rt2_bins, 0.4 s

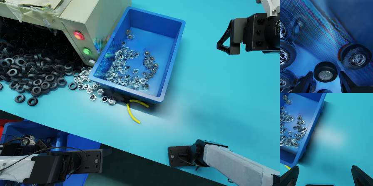R 275 -274 307, 47 2 -89, 1 -100 -2, 92. L 40 502 -249, -1 -2 -100, 76 -65 1, 49. Camera 59 -7 554, 36 -4 -93, -5 -100 3

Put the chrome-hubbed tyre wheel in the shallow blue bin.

0 128 128 128 128 128 128 0 129 129 141 126 128 128 119
